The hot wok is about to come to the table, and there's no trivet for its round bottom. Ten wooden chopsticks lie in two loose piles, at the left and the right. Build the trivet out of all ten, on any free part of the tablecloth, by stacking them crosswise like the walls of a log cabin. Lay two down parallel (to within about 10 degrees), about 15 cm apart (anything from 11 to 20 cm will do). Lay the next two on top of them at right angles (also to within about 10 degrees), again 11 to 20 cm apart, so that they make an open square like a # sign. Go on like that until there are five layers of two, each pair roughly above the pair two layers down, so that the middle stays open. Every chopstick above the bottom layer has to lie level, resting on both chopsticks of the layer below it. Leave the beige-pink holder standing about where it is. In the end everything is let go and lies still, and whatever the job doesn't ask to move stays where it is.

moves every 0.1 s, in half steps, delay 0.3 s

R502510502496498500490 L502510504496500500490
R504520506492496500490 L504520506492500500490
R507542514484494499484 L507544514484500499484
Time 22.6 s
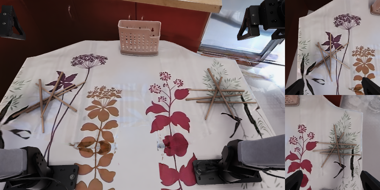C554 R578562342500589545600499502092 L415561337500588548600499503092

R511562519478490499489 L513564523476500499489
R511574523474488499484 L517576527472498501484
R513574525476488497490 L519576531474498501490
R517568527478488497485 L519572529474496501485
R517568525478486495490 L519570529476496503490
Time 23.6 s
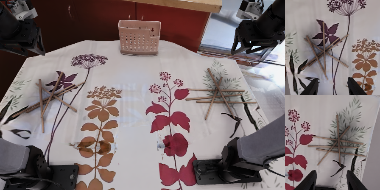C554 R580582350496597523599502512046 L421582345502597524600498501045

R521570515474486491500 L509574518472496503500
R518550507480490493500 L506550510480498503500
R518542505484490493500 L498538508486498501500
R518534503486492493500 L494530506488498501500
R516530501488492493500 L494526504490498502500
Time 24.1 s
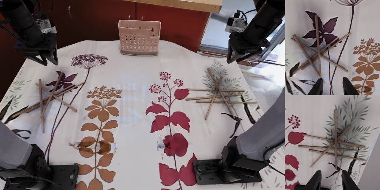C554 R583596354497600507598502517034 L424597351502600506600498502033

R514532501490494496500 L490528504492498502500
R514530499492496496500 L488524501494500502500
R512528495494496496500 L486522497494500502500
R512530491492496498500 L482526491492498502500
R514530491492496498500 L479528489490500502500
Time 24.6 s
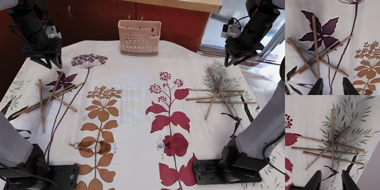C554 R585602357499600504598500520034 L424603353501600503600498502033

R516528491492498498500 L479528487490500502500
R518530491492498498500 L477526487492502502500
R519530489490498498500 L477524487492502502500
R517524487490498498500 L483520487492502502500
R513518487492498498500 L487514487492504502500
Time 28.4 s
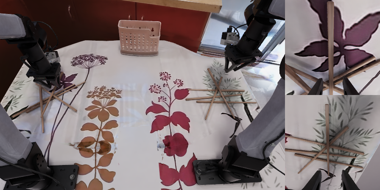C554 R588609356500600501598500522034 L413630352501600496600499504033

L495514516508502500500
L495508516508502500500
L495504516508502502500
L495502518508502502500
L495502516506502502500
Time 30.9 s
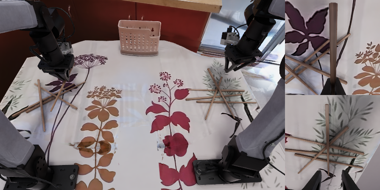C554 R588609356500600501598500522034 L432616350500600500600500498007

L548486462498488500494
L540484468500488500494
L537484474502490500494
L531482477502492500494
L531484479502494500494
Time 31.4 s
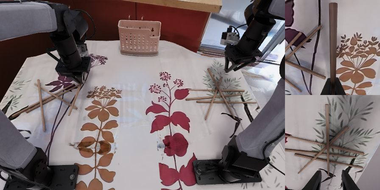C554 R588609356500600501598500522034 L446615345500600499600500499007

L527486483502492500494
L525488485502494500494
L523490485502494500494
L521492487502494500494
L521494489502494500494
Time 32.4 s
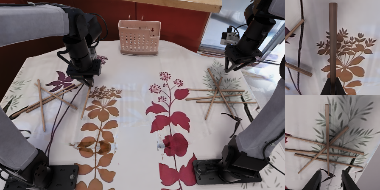C554 R588609356500600501598500522034 L455616343500600499600500501007

L506498492
L504498492
L504498490
L504498492
L502498494
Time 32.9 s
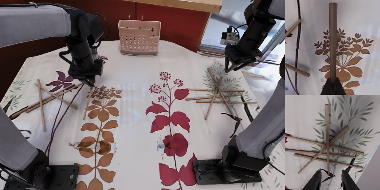C554 R588609356500600501598500522034 L457616343500600500600500502007

L500496496
L498496498
L498496498
L498496498
L498496498
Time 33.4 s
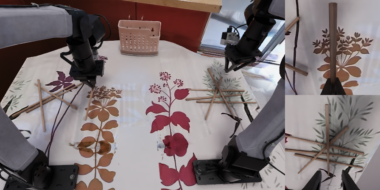C554 R588609356500600501598500522034 L457616342500600499600500504007

L498496498
L498496498
L498496498
L498496498
L498496498
L498496498
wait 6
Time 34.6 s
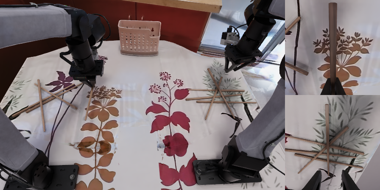C554 R588609356500600501598500522034 L457615342500600500600500504007

R489506514 L514500495502500500494
R479514529 L528498491504500500494
R466532542 L551502486506500498494
R456546550 L563504487510498498494
R460560546 L567516489512496499494
R472566545 L568522497516494497494
R484564533506504498500 L564536503518492495494
R489568519 L560544509518490495494
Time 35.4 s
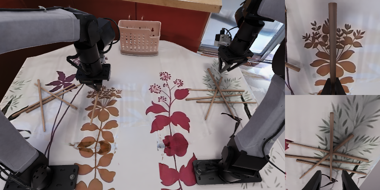C554 R584614360500600498597501523034 L464616337499600500600501500007

R490564508 L551556514518490495494
R490558506 L545564520520490495494
R490546504 L535568524516492495494
R490540504 L527566525514492495494
R492536502 L523556527512494495494
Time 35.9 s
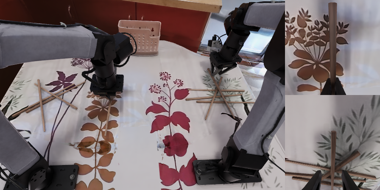C554 R582624365500600499598500522034 L474623333499600506600501500007

R494534500 L519548525510494496494
R496532496 L519538523508496496494
R498530492 L515534519
R498526492 L513528517504498498527
R496522494 L511524515502498500527
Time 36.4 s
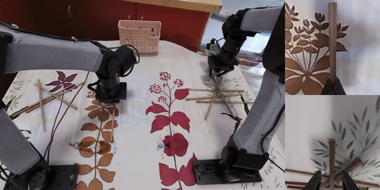C554 R582629366500600501598500521034 L476631333499599511600501502007

R494520494 L509512514502498500520
R494520494 L507500512
R494518492498498500467 L503476514
R494518492498498500467 L499452518502496498500
R496514492498498500487 L485428521500492498500
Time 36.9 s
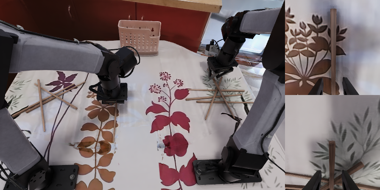C554 R582630366500600501598500521034 L477632333500599512600500503032

R496514494498500500495 L475410525502490496500
R496504492498500502495 L455410524500488496500
R496494492498500502495 L443418517498490498500
R490472490 L437430515494494500500
R484450491 L435436513494496498500
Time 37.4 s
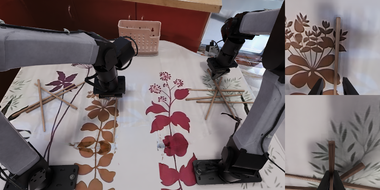C554 R582631366501600501598499521007 L474623335499599512600500506032

R475430487 L433442515494496498500
R463410484498502500495 L431444513494496496500
R451398486500504500495 L431448515494498494500
R445392483502508498495 L429452515496498494500
R441398477500510500495 L429458513496500492500
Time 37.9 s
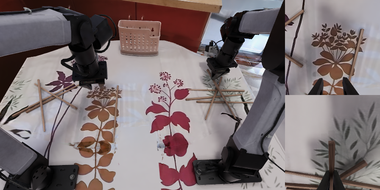C554 R581629365500600499598500522007 L459611338496599510599502515032

R439408471498512500495 L429460513496500492500
R435418469498512500495 L429464515498500492500
R434424465498512500495 L427468515498500490500
R430430465498512500495 L427476515498500490500
R430432467500514500495 L425480514500500490500
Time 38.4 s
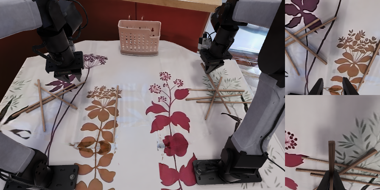C554 R570619363500600497598500520007 L442604340495600506597504522032

R430440467500514500495 L427486515500502490500
R430446467502516500495 L427494515500502490500
R430454467502516500495 L431502515500502492500
R433460469502516500495 L437510515500502492500
R455462472502512502495 L461512518500504492500
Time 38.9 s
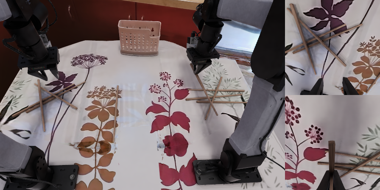C554 R556615359501600493598500517007 L424602340496600503596503528032

R463468472500512502495 L467518518500502490500
R467474472500512502495 L471522521500502490500
R473474473500510502495 L475520521500500490500
R471480473498510502495 L479522521500498492500
R475484475498510502495 L483524523502498492500
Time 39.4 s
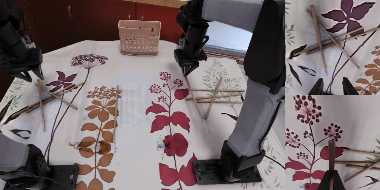C554 R545615356502600492599499513007 L412602338496600501595503531032

R479486477498510502495 L483522523504498492500
R479488477498508504495 L483524523502498492500
R481490479498508504495 L485528521502498492500
R481492481498508504495 L487530519500496492500
R483490485498506504495 L491526520502498492500
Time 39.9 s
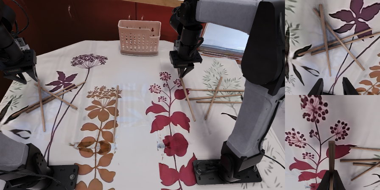C554 R541616354503600491600498509007 L408604337496600500594504533032

R481492487498506504495 L491528518502498492500
R481496487498506504495 L489530518500498492500
R482494489498504504495 L491528518500498492500
R486494489 L495524520502498492500
R490494492 L497520520502500492500
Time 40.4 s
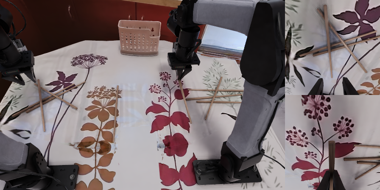C554 R539616352503599490600498506007 L406605337496600499593504535032

R492494492 L499520518502500492500
R490494492 L499520518502500492500
R490494492 L499520518502500492500
R492494492 L499518516502500492500
R494494494 L501510512502500494500
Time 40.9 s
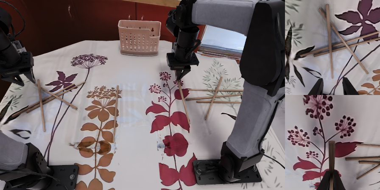C554 R538616352502599490600498505007 L405606337497600499593503536032

R498494494 L502504508
R500494496
R502494496
R502494496
R502496496
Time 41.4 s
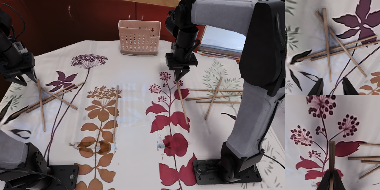C554 R537616351501599489600500504007 L405609339500600500593500537032

R502496496
R502496496
R502496496
R502496496
R502496496
R502494498
R502494498
R500494500
R500496500
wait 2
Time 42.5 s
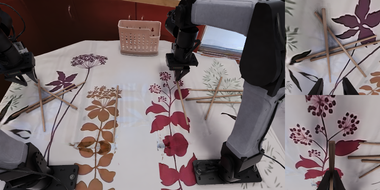C554 R537616351501599488600499504007 L405609340501600500593499536032

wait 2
R486500497 L501504488
R472498493 L501510476
R449502488 L504526458
R435504483 L507534446502498502500
R429514485 L504536452508498502500
R428524489502506502495 L502538466512498505500
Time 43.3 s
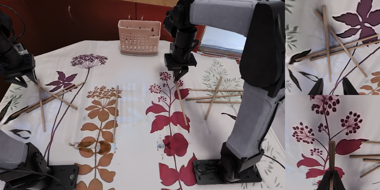C554 R535616350501599489600499506007 L405611338501600498593499537032

R434540495502508502495 L499548482512498505500
R436558501502510502495 L498556490512500505500
R446580505502508502495 L496554500512500505500
R456598508500508500495 L496550506514500505500
R467596512500508500495 L495540512512500505500
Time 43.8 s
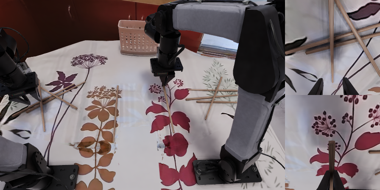C554 R523616344502599489600499508007 L406620327503600495592500539032

R473586519502506502495 L496538510510500504500
R479572521504506504495 L498532508508500504500
R483564519502504504495 L498532504506500502500
R485554517 L500528502
R485550515 L500524502
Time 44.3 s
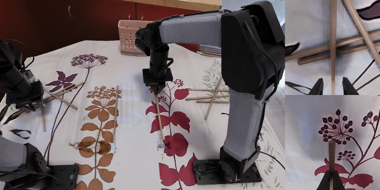C554 R517627342503599489600498506007 L406630326501600498592499539032

R489544512500502502528 L500522500
R492540510500502500528 L500520498
R492526510500502500520 L500516498
R494512510 L502510496
R500488508500506500500 L502508496
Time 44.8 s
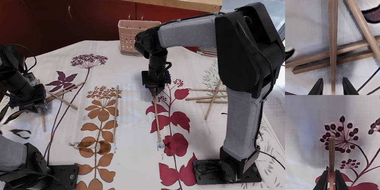C554 R516631343501599490600499505023 L406634327501600499592499539032

R506466508500508500500 L502508494
R520442507502512500500 L502508494500500500467
R532422510504516502500 L502506496500500500467
R548416510506520502500 L500502500500500502487
R560422511506522502500 L500500502502500502494
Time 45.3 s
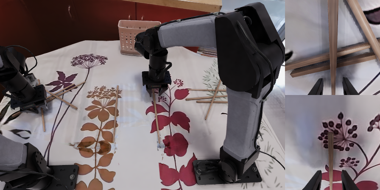C554 R516630342502599488600498505033 L406635326501600500592499539022

R570438507504522500500 L500500502502500502494
R572448501502520498500 L500500500500500502494
R578460498502518498500 L500492498
R584470494500518498500 L500482498
R590478494498516496500 L504460498
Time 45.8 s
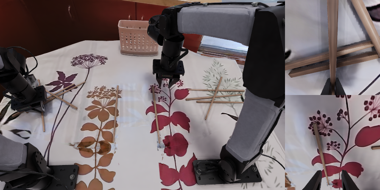C554 R525615343499600492600501494033 L406635326501600499592499539006

R590482496500514496500 L510438500
R590488498500512496500 L518416499502508500494
R590492498500510496500 L526404501502516500494
R592494502500510496500 L538408494500530500494
R594498504502510494500 L549416484496542500494
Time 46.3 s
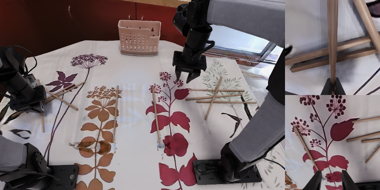C554 R541608342497600494598502479033 L407632325501600499592499539006

R594502504502508494500 L559424479494552500494
R594506504502508494500 L561428477494556500494
R592508510502508492500 L565436477494558500494
R590512512502508492500 L567440475496558500494
R579512516504508492500 L569448475496558502494
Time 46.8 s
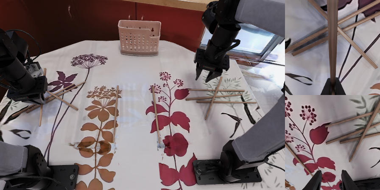C554 R557606342496600496595502468033 L415620326501600501598499520006

R573516518504508492500 L569452475498556502494
R563518521504508492500 L571460477498556502494
R557518527506510492500 L569466477500556502494
R551520528506512492500 L569474479500556502494
R547522530506512492500 L567478481500552500494
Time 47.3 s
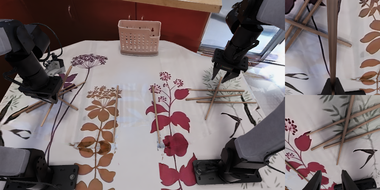C554 R571607342496600496591502458033 L430614323501600498599499483006

R537522530506508492500 L545480486500538500494
R535524530504508492500 L537484486500538502494
R533526528504508492500 L533488488500540502494
R533526526502508492500 L527488489500536502494
R529526525502506492500 L522494491500538502494
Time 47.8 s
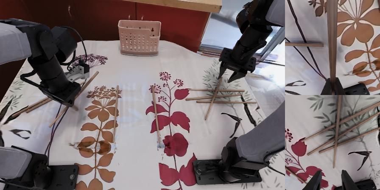C554 R577607343496600498588502453033 L443613319500600497588499453006

R525526523500504492500 L520496493500538502494
R523526523500504492500 L520498493500538502494
R523526521500504492500 L516502495500538502494
R523524521500504494500 L514504497500538502494
R519520519500504494500 L512508497500542504494
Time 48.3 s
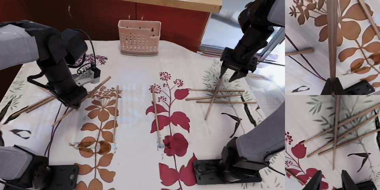C554 R578607344497600499587502452033 L449613318499600497576499435006

R513512513 L514510497500540504494
R506504508 L512510497500538504494
R502500502 L508506498500528504494
L502502500500518504494
L500500500500512504494
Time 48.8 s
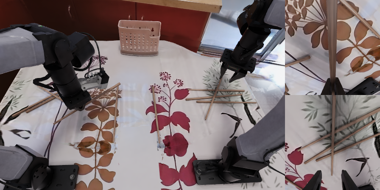C554 R580610346500600499587500450033 L452614317499600498563499422006

L498500500500508504494
L498500500500506504494
R489504487 L514498497498510504494
R477506477 L528498491498514504494
R466512462 L551496488500520502494
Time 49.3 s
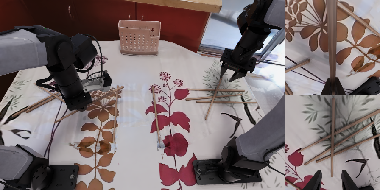C554 R581610347501600500587499450033 L453615317498600498555499416006

R460506458506500500500 L565490489502520500494
R460502460510500500500 L574490494502520498494
R464506464512500499500 L580488498504518498494
R469518471512500501500 L582494498504518498494
R471528471510500500500 L582496498504518496494
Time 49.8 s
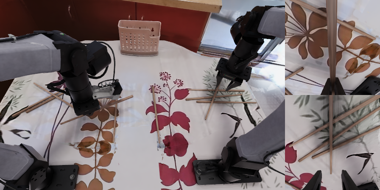C554 R577615339500600494586497449033 L460617313495600496542498409006

R477536481512500501500 L582504498504518496494
R478540491512500501500 L580508500506518496494
R482540501512498501500 L580518500506518496494
R486538509514498501500 L576524500506518494494
R489532514514498501500 L568534503506518494494
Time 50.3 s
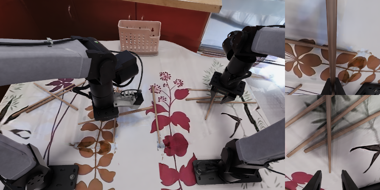C554 R572623329500600494586497449033 L475619309493600496524498403006

R491528514512498501500 L562540507506520494494
R491522516510498500500 L550540510504518494494
R491520514508498500500 L539538512504516494494
R493518512506498500500 L527530511504512494494
R496516508 L518526507504508496494
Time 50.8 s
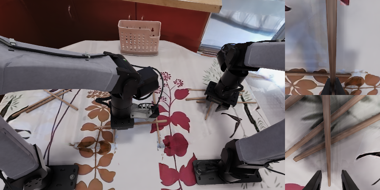C554 R571631327500600496586498449033 L486627307492600497510498400006

R498514508 L508522502
R500512506 L504518502
R500508504 L504512502500502500527
R498502504 L502506502500500500527
R498500504 L500492500500500500520
